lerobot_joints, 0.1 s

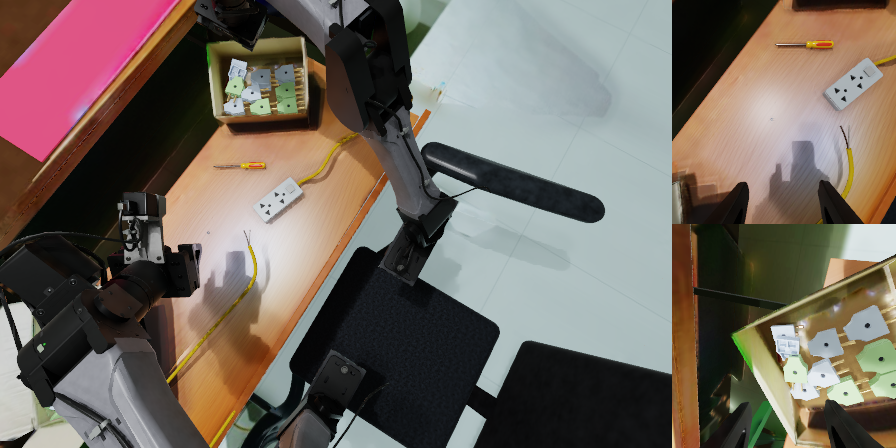R joints -12 128 129 -71 3 69, 497 -314 151, 31 -10 -94, -94 -16 -29, 54. L joints -12 88 77 -56 23 41, 334 69 172, 27 -44 -86, -84 -54 2, 52. Camera 87 -2 698, 11 -17 -98, -86 -52 0
{"right_j1.pos": -12.4, "right_j2.pos": 128.2, "right_j3.pos": 129.5, "right_j4.pos": -71.2, "right_j5.pos": 2.5, "right_j6.pos": 68.6, "right_grip.pos": 59, "left_j1.pos": -11.6, "left_j2.pos": 88.3, "left_j3.pos": 77.0, "left_j4.pos": -55.6, "left_j5.pos": 22.9, "left_j6.pos": 40.9, "left_grip.pos": 57}

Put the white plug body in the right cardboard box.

{"right_j1.pos": -12.4, "right_j2.pos": 124.5, "right_j3.pos": 128.3, "right_j4.pos": -71.3, "right_j5.pos": 2.5, "right_j6.pos": 69.2, "right_grip.pos": 60, "left_j1.pos": -11.6, "left_j2.pos": 88.3, "left_j3.pos": 77.0, "left_j4.pos": -55.6, "left_j5.pos": 22.9, "left_j6.pos": 40.9, "left_grip.pos": 58}
